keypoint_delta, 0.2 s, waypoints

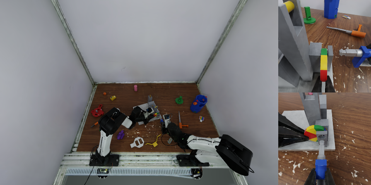R 174 842 382, -29 51 81, 95 6 31, 15. L 102 860 450, 89 34 30, 32 -2 -95, 8. Camera 910, -1 77 64, 100 2 0

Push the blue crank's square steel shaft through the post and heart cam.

R500500500514501505485499495 L504495501500495509505494494
